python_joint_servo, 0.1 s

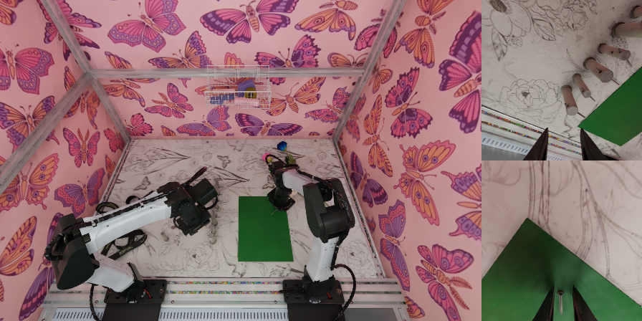R joints 15 108 67 -49 0 63, 313 -219 15, -1 0 -100, -75 -66 0, 18. L joints -50 86 67 -65 0 -87, 183 88 128, 7 -10 -99, 60 -79 12, 31. Camera -126 -62 882, 63 1 -78, 0 -100 -1
right.servo_j([0.261, 1.884, 1.161, -0.850, -0.006, 1.103])
right.gripper.move(0.018)
left.servo_j([-0.870, 1.499, 1.177, -1.127, 0.003, -1.513])
left.gripper.move(0.031)

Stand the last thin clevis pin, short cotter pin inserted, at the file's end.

right.servo_j([0.262, 1.887, 1.156, -0.837, -0.006, 1.099])
left.servo_j([-0.822, 1.451, 1.143, -1.165, -0.003, -1.192])
left.gripper.move(0.032)
